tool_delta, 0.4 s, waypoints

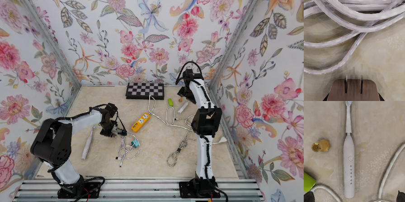R 258 675 570, 20 96 22, 77 -1 -64, 91. L -256 782 363, 1 100 3, -28 3 -96, 42. Camera 796, 0 77 63, 100 -1 0

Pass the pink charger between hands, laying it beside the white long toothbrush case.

R482484484522502508501 L498513483495501497458
